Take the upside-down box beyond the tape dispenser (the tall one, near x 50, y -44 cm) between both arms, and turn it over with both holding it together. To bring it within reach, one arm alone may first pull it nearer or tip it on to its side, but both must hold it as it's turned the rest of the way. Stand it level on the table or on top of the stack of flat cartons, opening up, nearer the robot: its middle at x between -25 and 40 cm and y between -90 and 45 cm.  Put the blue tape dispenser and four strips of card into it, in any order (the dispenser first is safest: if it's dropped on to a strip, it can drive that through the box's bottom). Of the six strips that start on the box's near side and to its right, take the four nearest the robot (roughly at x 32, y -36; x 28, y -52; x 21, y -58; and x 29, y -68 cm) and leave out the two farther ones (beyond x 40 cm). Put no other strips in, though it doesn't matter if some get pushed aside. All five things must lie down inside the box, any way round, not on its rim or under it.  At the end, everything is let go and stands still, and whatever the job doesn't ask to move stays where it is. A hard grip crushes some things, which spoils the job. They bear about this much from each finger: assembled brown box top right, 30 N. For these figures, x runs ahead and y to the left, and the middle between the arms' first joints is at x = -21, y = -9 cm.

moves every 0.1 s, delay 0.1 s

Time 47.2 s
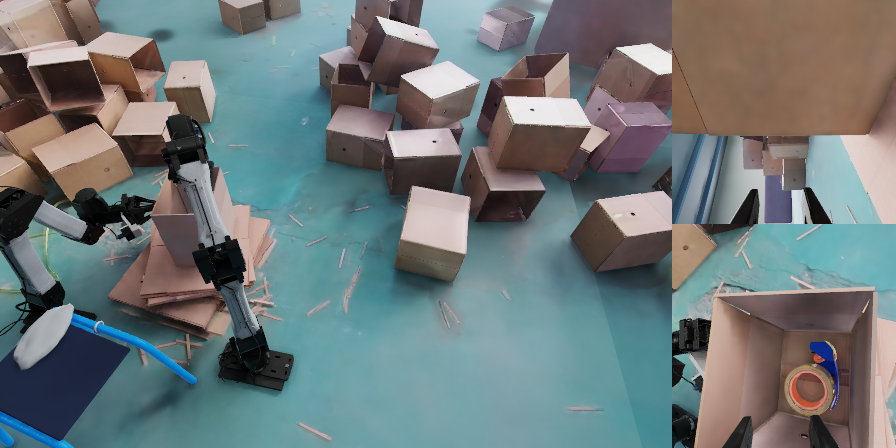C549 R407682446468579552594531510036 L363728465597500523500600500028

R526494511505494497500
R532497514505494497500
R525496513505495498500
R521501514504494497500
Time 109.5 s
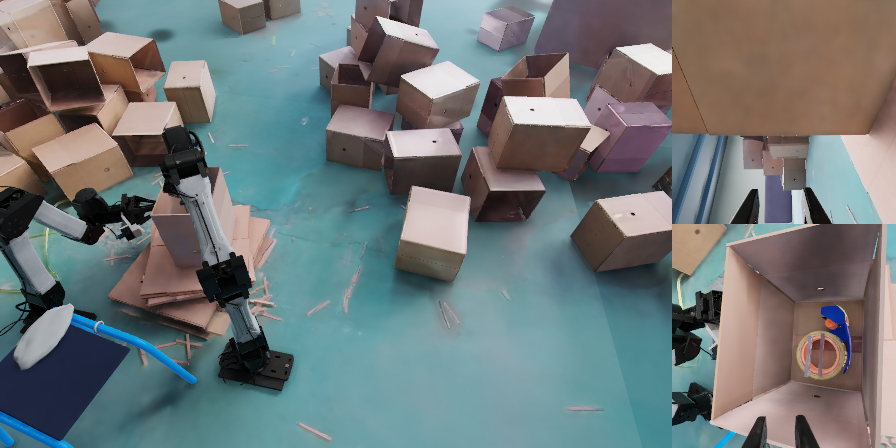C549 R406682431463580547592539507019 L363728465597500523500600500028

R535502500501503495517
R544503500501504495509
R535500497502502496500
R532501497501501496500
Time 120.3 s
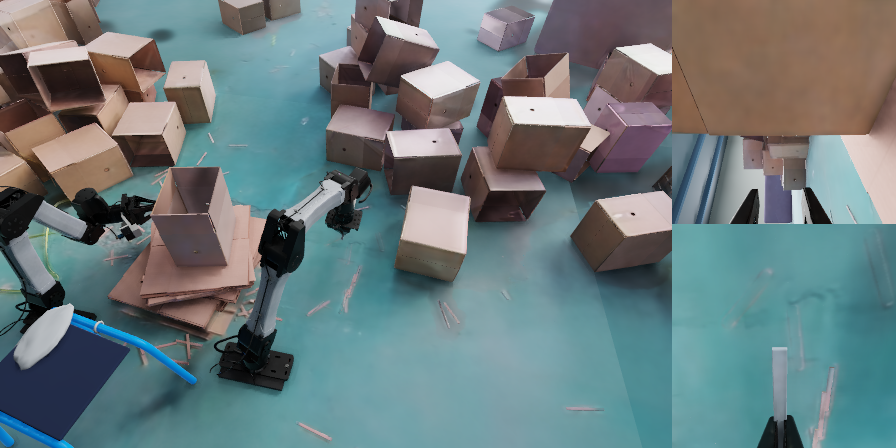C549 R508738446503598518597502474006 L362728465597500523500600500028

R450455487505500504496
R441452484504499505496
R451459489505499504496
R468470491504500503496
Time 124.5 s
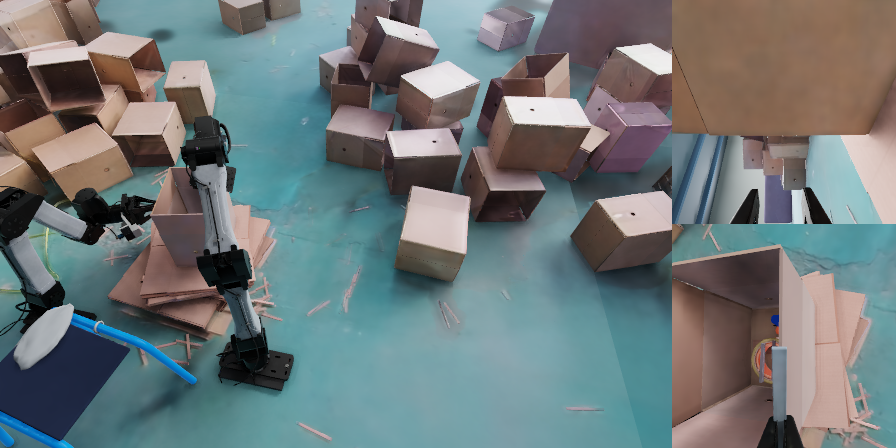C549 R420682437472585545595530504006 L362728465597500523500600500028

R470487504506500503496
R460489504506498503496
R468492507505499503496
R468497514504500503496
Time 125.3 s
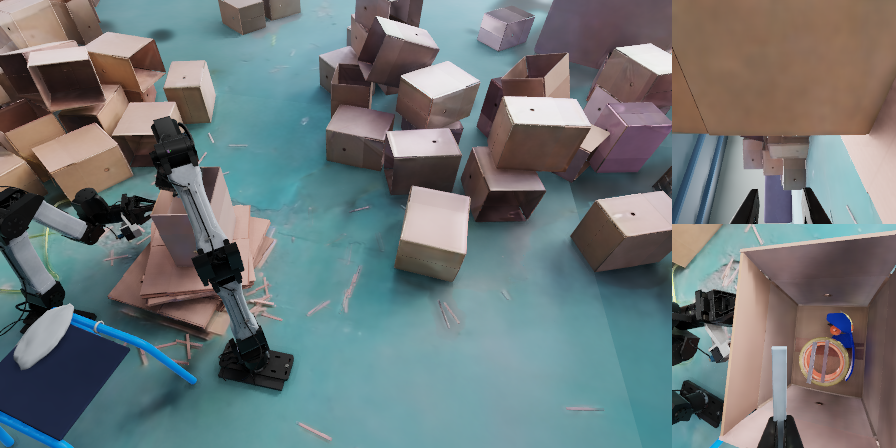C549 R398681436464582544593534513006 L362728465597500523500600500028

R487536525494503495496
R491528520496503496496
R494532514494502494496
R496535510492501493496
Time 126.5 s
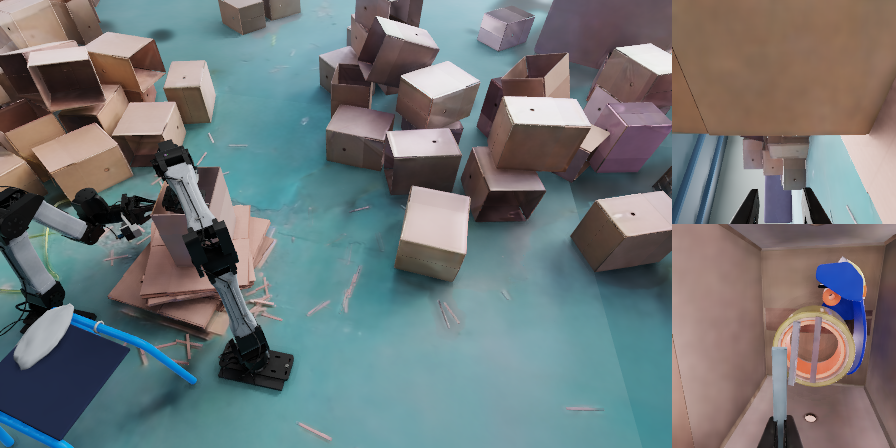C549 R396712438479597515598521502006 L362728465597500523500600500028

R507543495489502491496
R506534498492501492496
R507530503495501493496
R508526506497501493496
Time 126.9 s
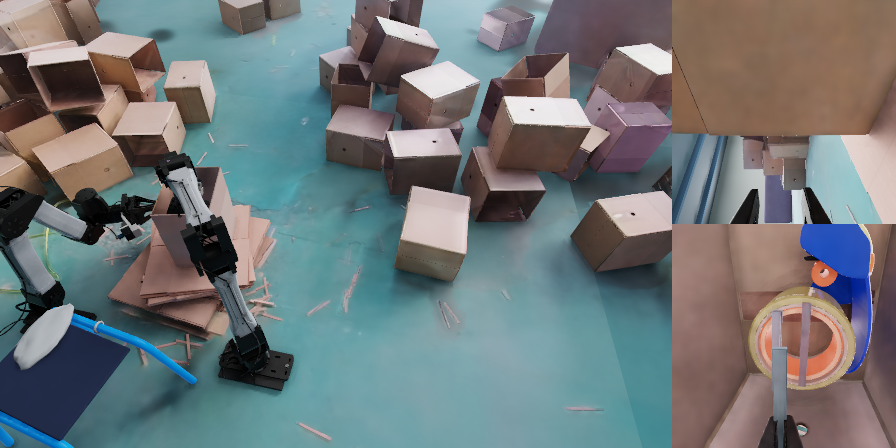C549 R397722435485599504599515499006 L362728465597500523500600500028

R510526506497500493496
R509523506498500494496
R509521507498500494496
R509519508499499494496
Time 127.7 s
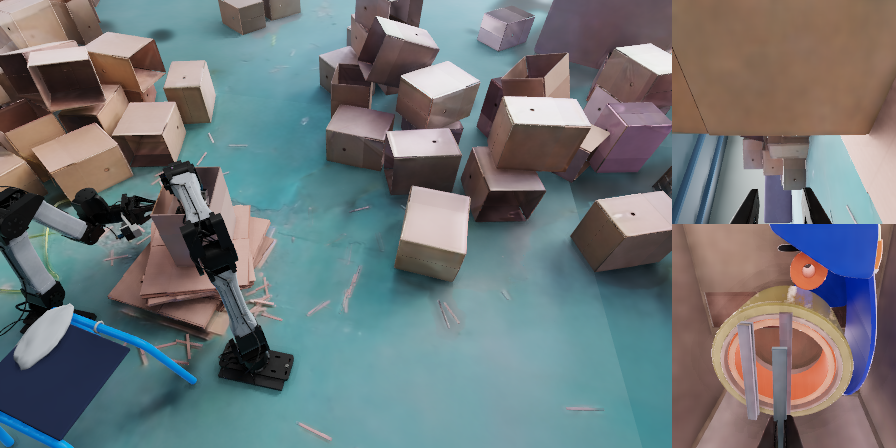C549 R400731434491600500600509499006 L362728465597500523500600500028

R508512507501499495496
R507510506501499496515
R506507506501499496515
R505506505501499496512
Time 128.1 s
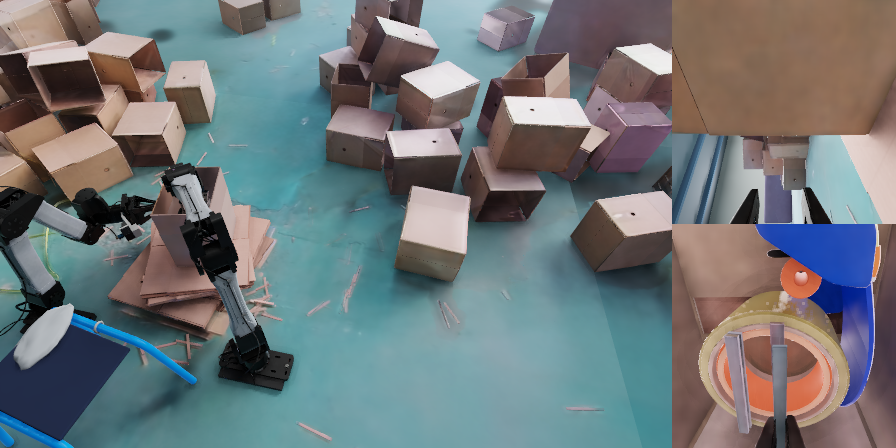C549 R401733435492600500600508499013 L362728465597500523500600500028

R506505505500499496500
R505506504500499497500
R504505504
R503504503
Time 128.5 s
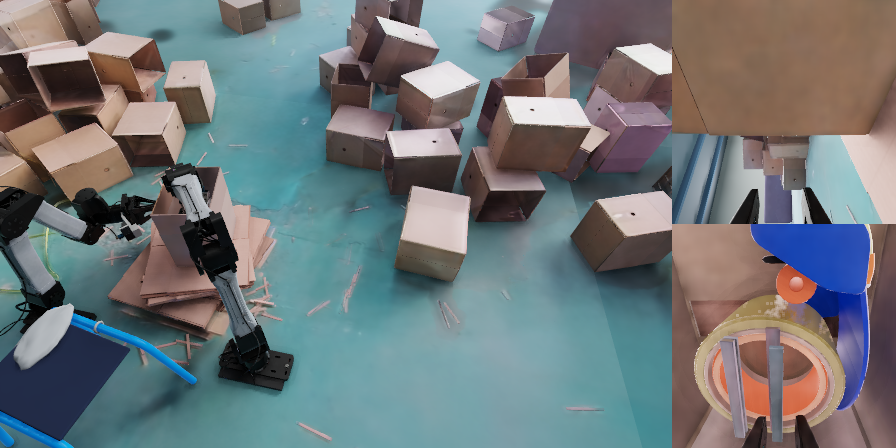C549 R401733436493600501600507500019 L362728465597500523500600500028

R502503502
hold
hold
hold
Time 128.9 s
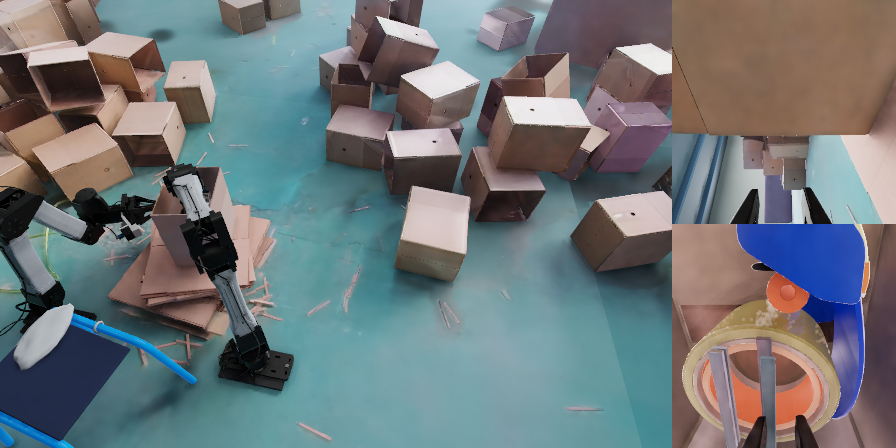C549 R402734436495600501600505500019 L362728465597500523500600500028

hold
R492481502503501503500
R484463503506502506500
R479443508512501510500
R479434508516501512500
R482432505517499513500
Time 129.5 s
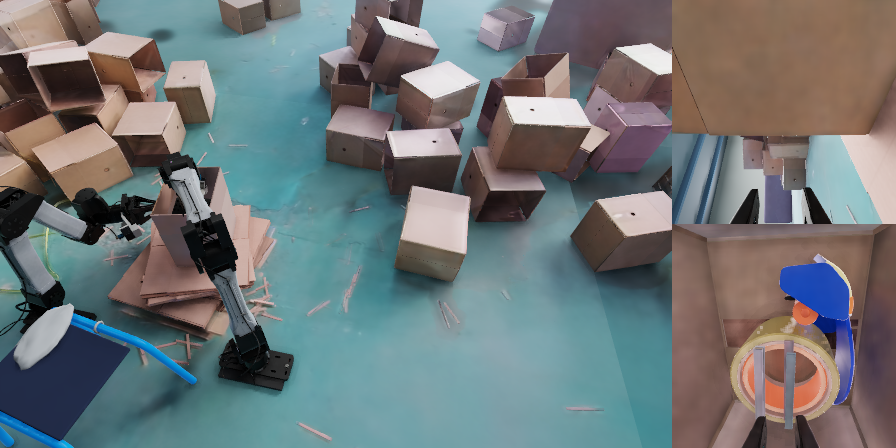C549 R399723441489599512599511500019 L362728465597500523500600500028

R486430504519499513500
R493423497521499514500
R498417490522500514500
R508417474521500514500
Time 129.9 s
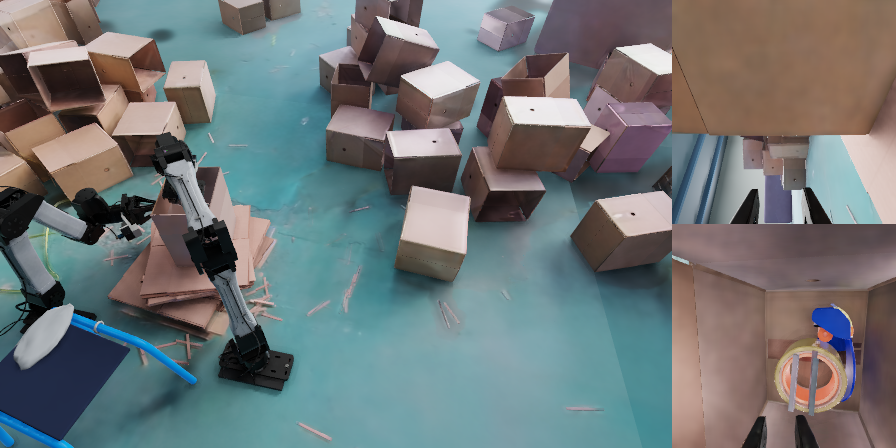C549 R396704445479593530598521504019 L362728465597500523500600500028

R515420464520500513500
R521445464514500509529
R521468472508501505529
R517490483502501501515
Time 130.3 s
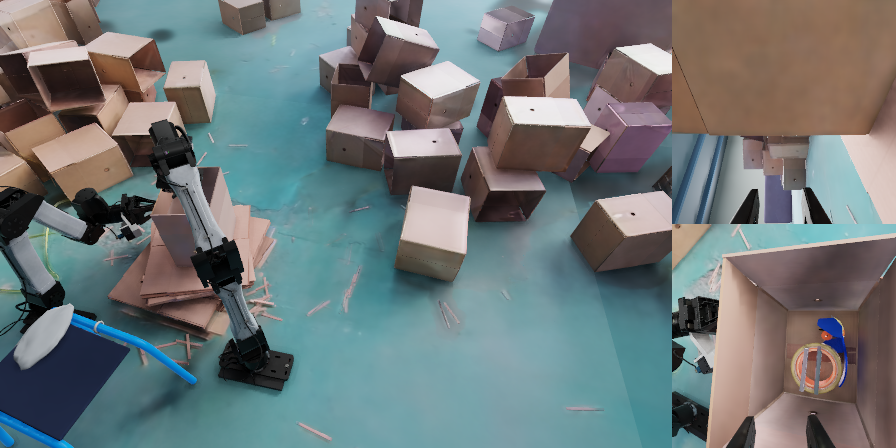C549 R401682437469582548595530509040 L362728465597500523500600500028

R513498492
R511499494500501499500
R510496492
R509494491
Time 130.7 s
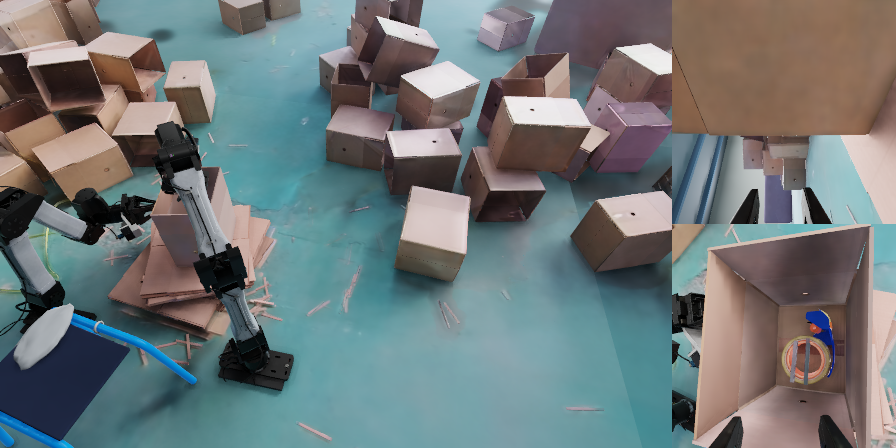C549 R405682434471583547595529507047 L362728465597500523500600500028

R511491490503500501500
R511489490504500501500
R510489490504500501500
R506491491503500501500
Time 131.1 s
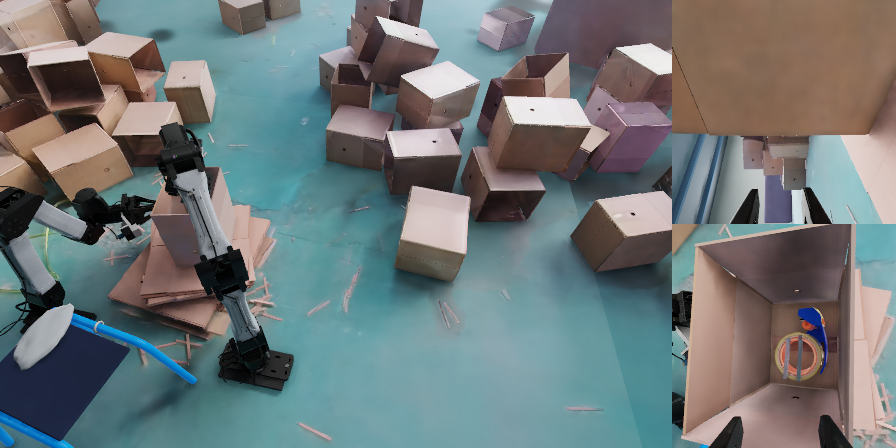C549 R408682433473584548596528506047 L362728465597500523500600500028

R504493493503500501500
R502494495503500501500
R502493495503500502500
R501491496504500502500
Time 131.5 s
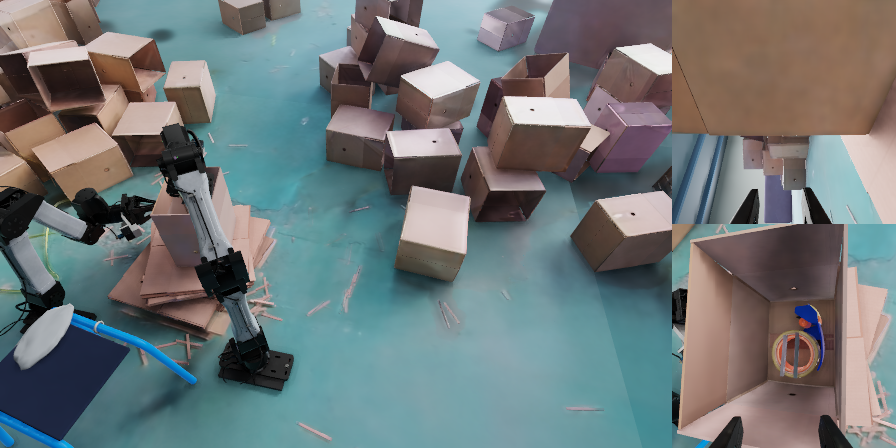C549 R409683432473584547596527505047 L362728465597500523500600500028

R501490496504499502500
R501491497504500502500
R499493499503500502500
R498497501
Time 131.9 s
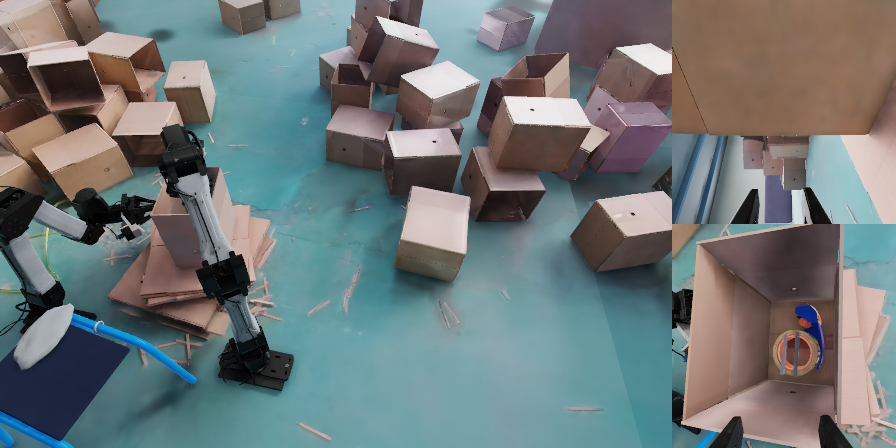C549 R410680431473583549596528506047 L362728465597500523500600500028

R498500503
R498501503
R498502502
R499502501
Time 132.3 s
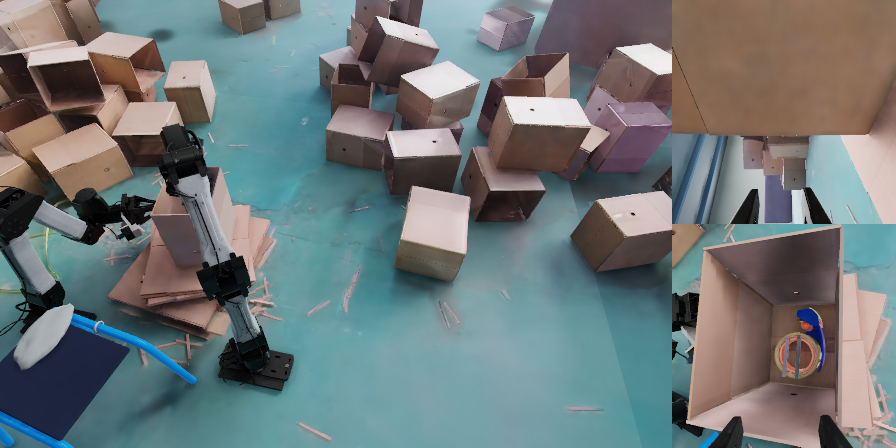C549 R410680431472581551596529507047 L362728465597500523500600500028

R499502501
R499502500
hold
hold
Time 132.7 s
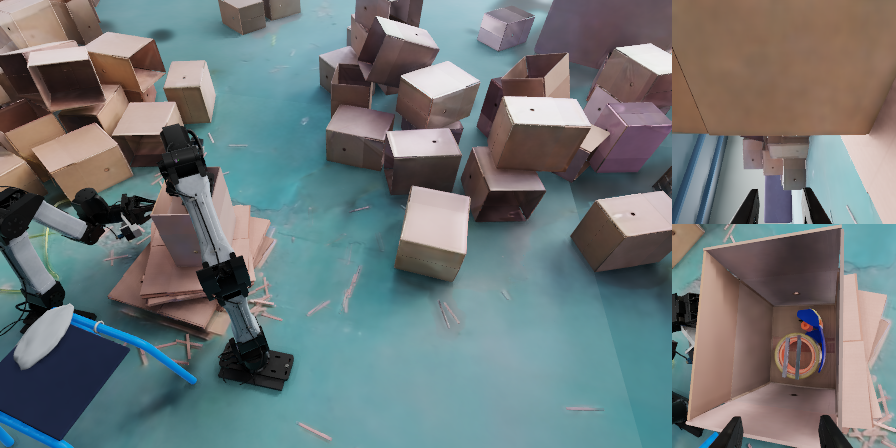C549 R410680431472582551596529507047 L362728465597500523500600500028

hold
hold
hold
hold
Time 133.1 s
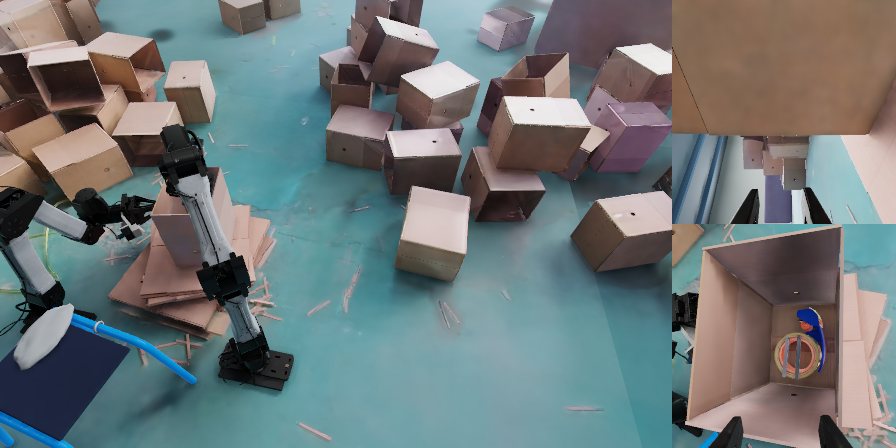C549 R410680431472582550596529507047 L362728465597500523500600500028

hold
hold
hold
hold
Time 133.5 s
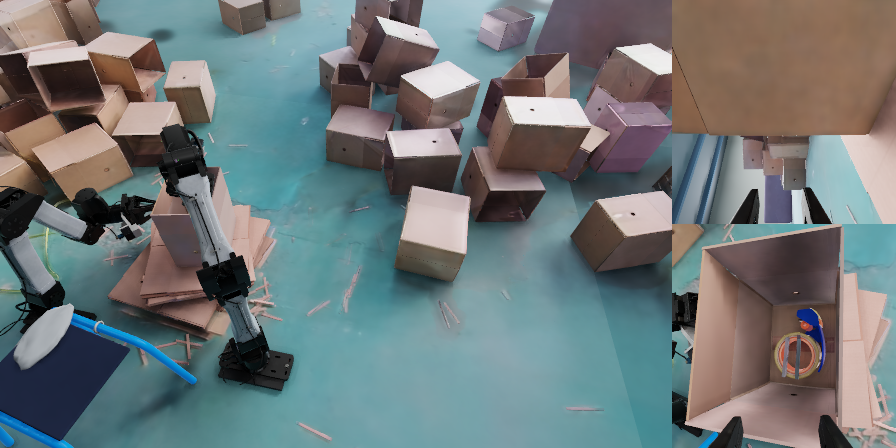C549 R410680431472582550596529507047 L362728465597500523500600500028

hold
hold
hold
hold
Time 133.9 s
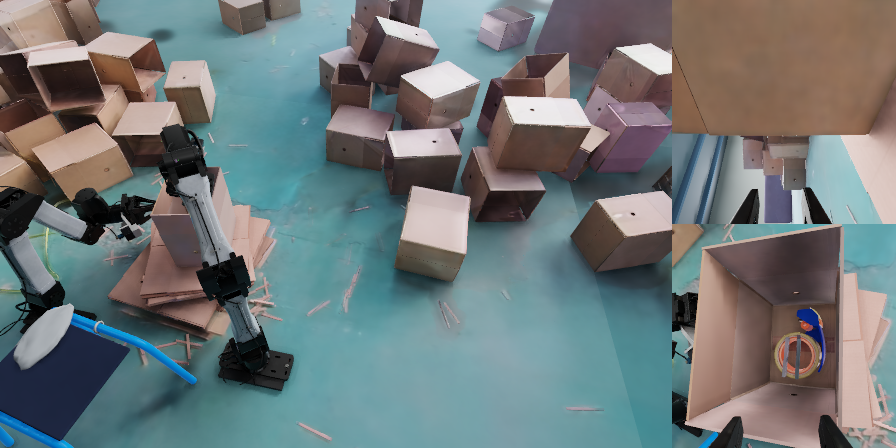C549 R410680431472582550596529506047 L362728465597500523500600500028

done
